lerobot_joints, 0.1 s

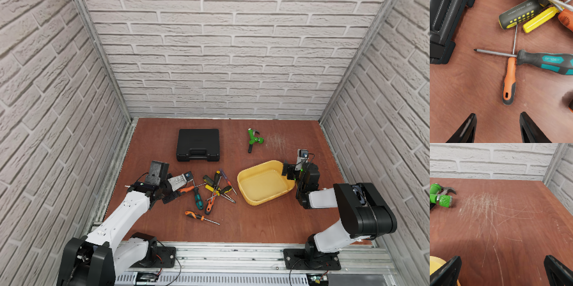R joints 3 89 20 48 11 -1, 382 -317 90, 92 -14 -37, -12 -99 9, 93. L joints -13 59 32 -31 6 49, 249 228 91, 49 -22 -84, -81 -48 -35, 48. Camera -150 63 884, 63 0 -78, 1 -100 1
{"right_j1.pos": 2.8, "right_j2.pos": 89.2, "right_j3.pos": 19.7, "right_j4.pos": 48.3, "right_j5.pos": 10.9, "right_j6.pos": -1.3, "right_grip.pos": 100, "left_j1.pos": -13.3, "left_j2.pos": 58.8, "left_j3.pos": 32.5, "left_j4.pos": -30.8, "left_j5.pos": 5.9, "left_j6.pos": 49.4, "left_grip.pos": 51}

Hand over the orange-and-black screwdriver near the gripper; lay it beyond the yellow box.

{"right_j1.pos": 2.8, "right_j2.pos": 89.2, "right_j3.pos": 19.7, "right_j4.pos": 48.3, "right_j5.pos": 10.9, "right_j6.pos": -1.3, "right_grip.pos": 100, "left_j1.pos": -20.9, "left_j2.pos": 61.6, "left_j3.pos": 37.7, "left_j4.pos": -41.7, "left_j5.pos": 6.2, "left_j6.pos": 54.8, "left_grip.pos": 48}
